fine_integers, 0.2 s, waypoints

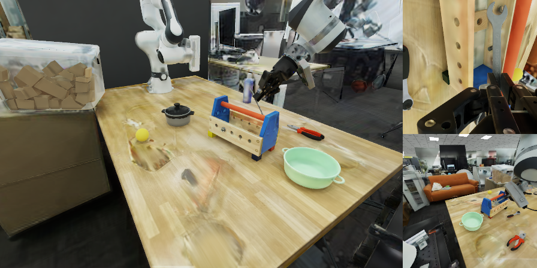R 667 -26 173, 27 65 -71, -3 74 67, 12. Camera 217 594 426, 69 -53 -49, -61 -79 -1
66679,-2561,17319,982,26773,10400,1214

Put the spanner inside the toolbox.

66517,-1726,16356,992,26775,10414,40
